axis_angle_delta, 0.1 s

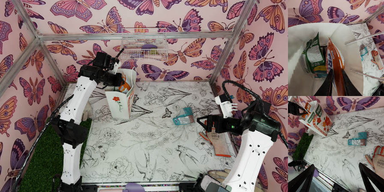R 223 -303 315, 59 52 -62, 30 -85 -42, 94. L 490 86 274, 46 -46 -76, -35 -88 32, 19. Camera -112 -30 898, 63 -1 -78, -2 -100 0

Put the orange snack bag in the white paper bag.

right rotation: 0.42 -0.51 0.75 0.1
left position: -0.2 0.0 -0.6; rotation: 0.61 0.55 0.56 1.8; gripper: 1.3
